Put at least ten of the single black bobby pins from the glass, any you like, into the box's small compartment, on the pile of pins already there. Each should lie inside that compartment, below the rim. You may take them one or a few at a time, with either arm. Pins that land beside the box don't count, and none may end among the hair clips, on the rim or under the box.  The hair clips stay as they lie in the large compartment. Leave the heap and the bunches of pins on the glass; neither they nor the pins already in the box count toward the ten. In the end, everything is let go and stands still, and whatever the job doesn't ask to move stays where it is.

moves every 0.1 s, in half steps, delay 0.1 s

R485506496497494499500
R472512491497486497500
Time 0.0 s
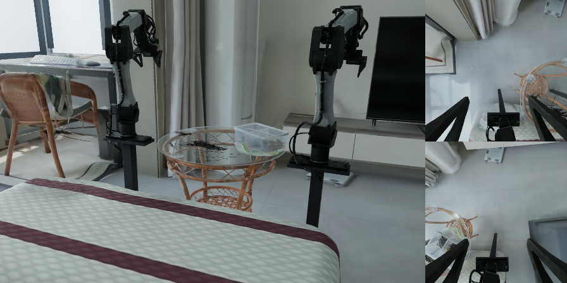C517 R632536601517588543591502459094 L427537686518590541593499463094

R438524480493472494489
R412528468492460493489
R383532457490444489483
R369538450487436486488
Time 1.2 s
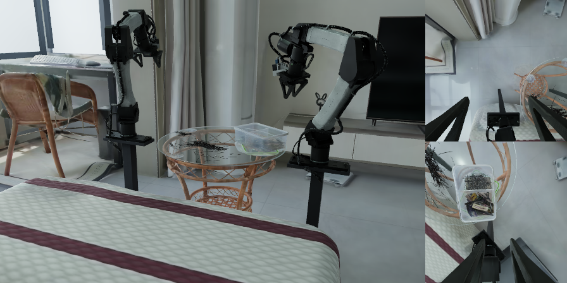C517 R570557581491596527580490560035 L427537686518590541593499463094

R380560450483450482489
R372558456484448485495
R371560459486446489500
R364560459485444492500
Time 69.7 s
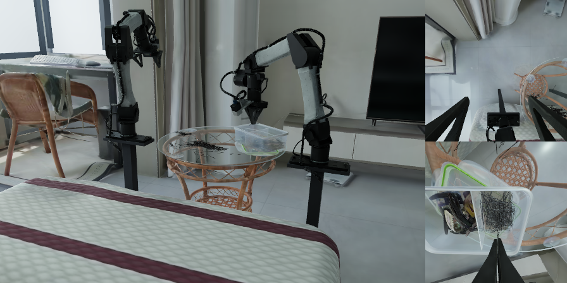C517 R546591606501600498442502581001 L427537686518590541593499463094

R494558511
R492550512
R495540509
R498534505
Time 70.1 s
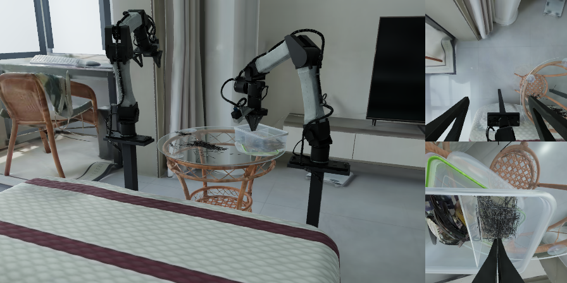C517 R545596607499600501441499580001 L427537686518590541593499463094

R499526503497498499514
R501522502497498497509
R504522498497500497505
R504522498494500496500
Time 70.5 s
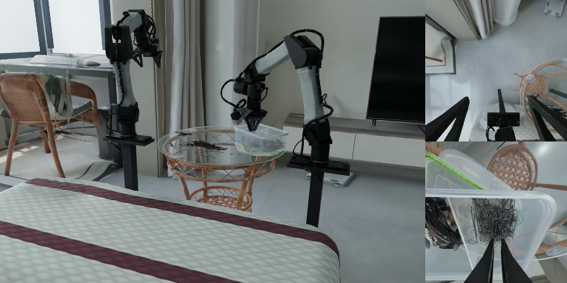C517 R545597608498600502440497580010 L427537686518590541593499463094

R505522497494500496500
R504520498494500496500
R504520498494500496500
R504494498
R504468498
R498420501
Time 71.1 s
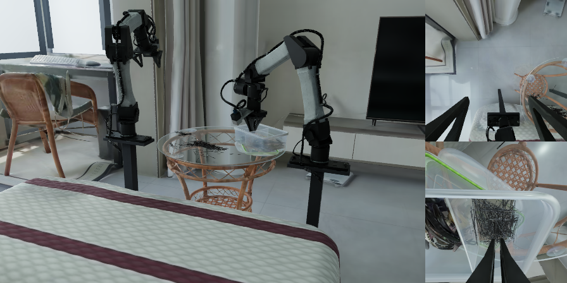C517 R545597608498600502440498580008 L427537686518590541593499463094

R493378503
R457394522494500496509
R431432532490498493509
R408496540483498488512
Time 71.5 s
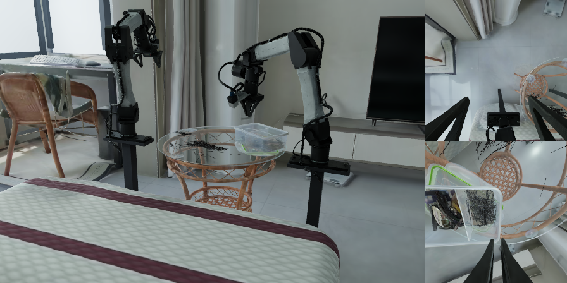C517 R536576617493599509440489579016 L427537686518590541593499463094

R397540539479500483508
R399560540483502486510
R402564541490504492506
R411576537497504497500
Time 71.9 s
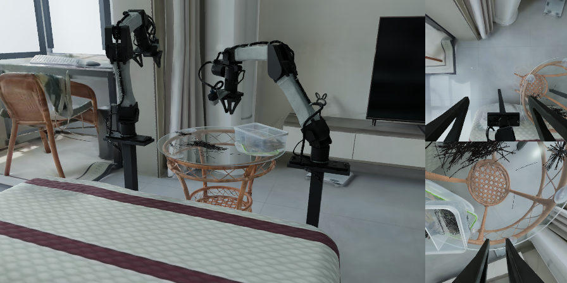C517 R516583628494600506439492578028 L427537686518590541593499463094

R414590533501502502500
R442600514497502497500
R461602502493502494500
R478588499493504494500
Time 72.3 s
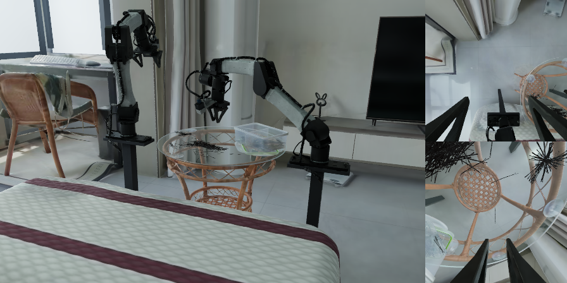C517 R506596632494600506438492578028 L427537686518590541593499463094

R484574503496504495500
R486560502
R487556501497502497500
R490556498496502495500
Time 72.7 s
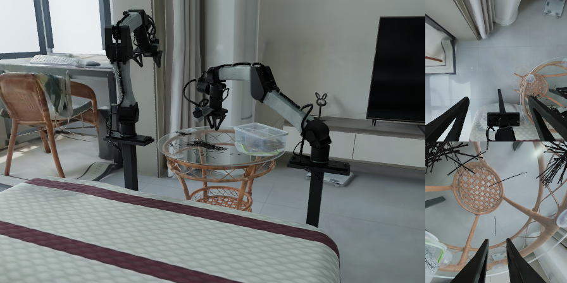C517 R505601633495600505439493579028 L427537686518590541593499463094

R493558494493500494500
R494552496496500495500
R490544498
R490550498497500497500
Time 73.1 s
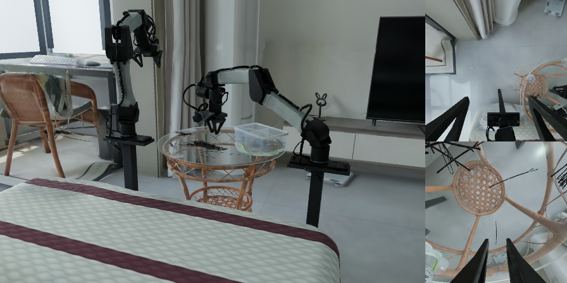C517 R505606633497600503439495579028 L427537686518590541593499463094

R493564494493500494500
R497564493493500494500
R495552494495500494500
R495540494
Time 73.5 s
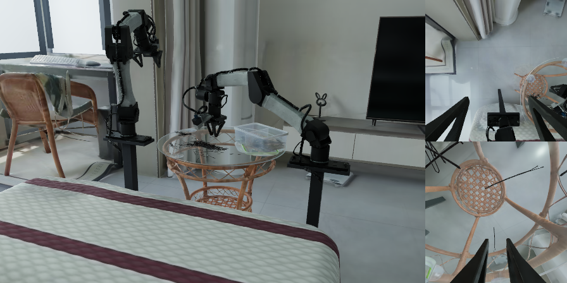C517 R504609633497600503439496579028 L427537686518590541593499463094

R495540494
R498540490496500495500
R498540490496500495500
R498540490496500495500
R498540490496500495500
R499542489496500495496
R499544489493500494500
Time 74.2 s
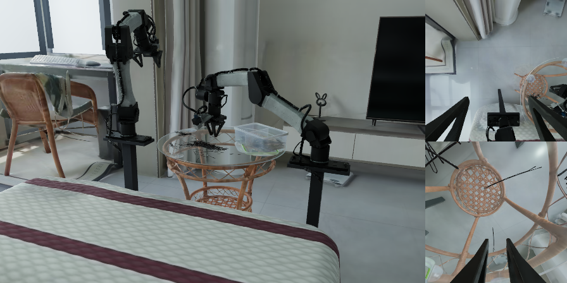C517 R504609633497600503439496579028 L427537686518590541593499463094

R499544489493500494472
R497542493496500495474
R497542493496500495491
R497542493
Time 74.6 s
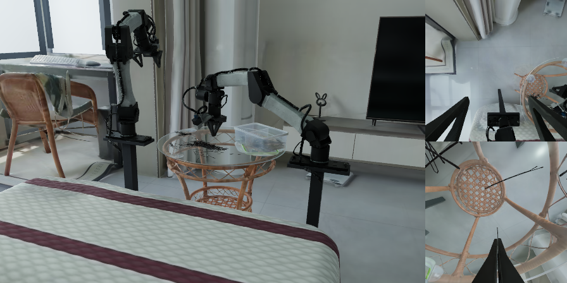C517 R504609633497600503439496579001 L427537686518590541593499463094

R497542493
R497542493
R497516493497500499500
R497488493500500500500
R503436488503502503500
R510386484505502506500
R544356462500502500500
R578336440493502494500
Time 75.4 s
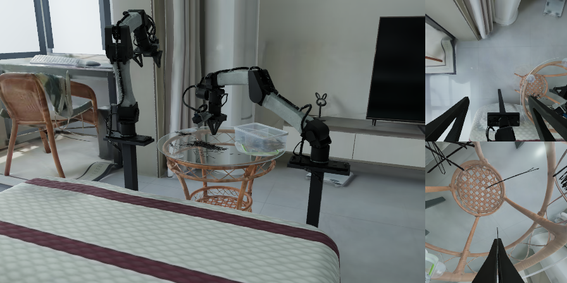C517 R505603632496600504439495579001 L427537686518590541593499463094

R612350419492502493500
R633380405491502491500
R646426406493502494500
R636452422
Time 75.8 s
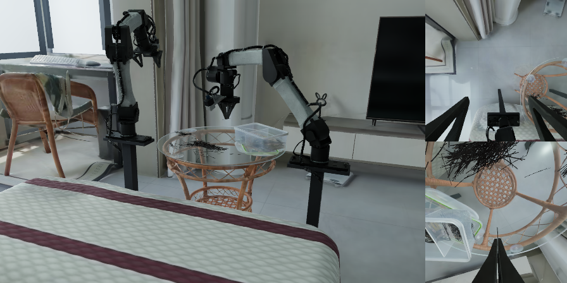C517 R524583617502600498440503580001 L427537686518590541593499463094

R609484441504500505500
R584500457508498507500
R544514480508496507500
R525522493508496507500
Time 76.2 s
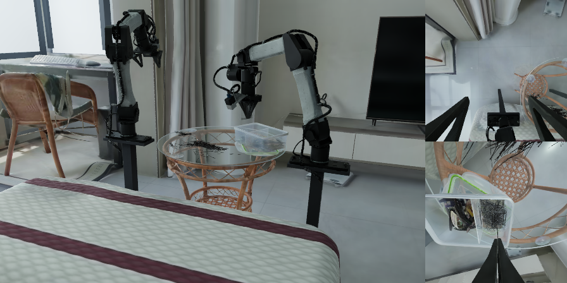C517 R541582607503600496441505581001 L427537686518590541593499463094

R505510506508498507500
R500498509507498506500
R498486510507498506500
R501484506506498504500
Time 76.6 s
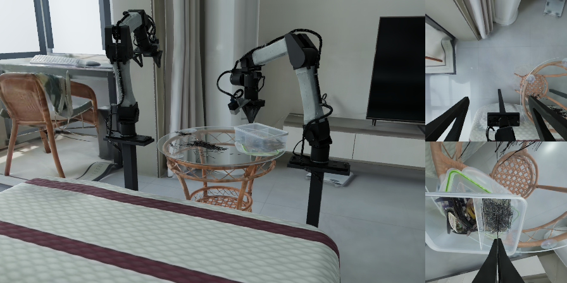C517 R542586606502600497441503581001 L427537686518590541593499463094

R502484504504498505500
R503484503
R503484503
R503484503
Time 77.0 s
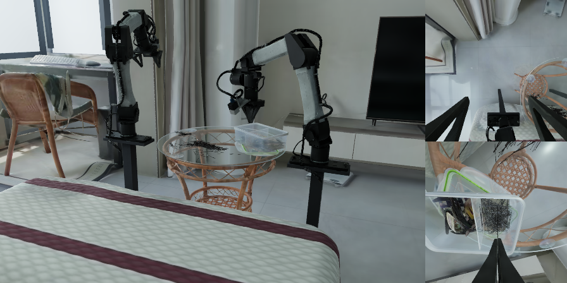C517 R542586606501600498440503580001 L427537686518590541593499463094

R503484501
R503484501
R503484501
R504484500
R504484500
R504486500
R504488500
R504490500
